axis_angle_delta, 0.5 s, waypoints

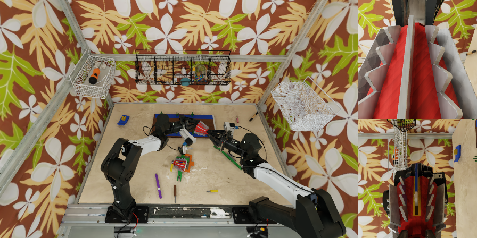R 306 -86 256, 55 84 -1, 0 -1 -100, 16. L 374 -35 255, 23 -97 8, 4 -7 -100, 5. Camera -109 64 874, 63 0 -78, 0 -100 1

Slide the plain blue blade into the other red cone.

right position: -0.6 0.6 0.0; rotation: 0.16 0.01 0.99 3.1; gripper: 0.0
left position: -1.1 -0.5 0.1; rotation: 0.49 -0.74 -0.45 1.0; gripper: 0.0
